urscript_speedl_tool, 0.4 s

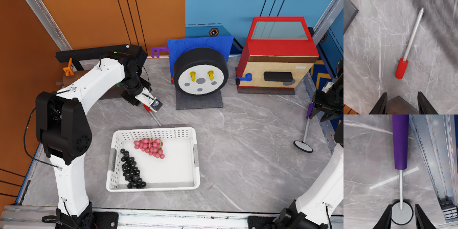R 488 646 347, -5 99 -16, 87 -3 -49, 34. L -156 644 445, 7 99 13, -63 14 -76, 43. Camera 720, -5 86 50, 100 6 0

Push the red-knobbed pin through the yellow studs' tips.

speedl(in_tool([0.000, 0.000, 0.000, 0.00, 0.00, 0.00]), a=5) # right
rq_move(171) # right
speedl(in_tool([0.003, 0.001, 0.117, 0.00, -0.01, -0.01]), a=5) # left
rq_move(146) # left
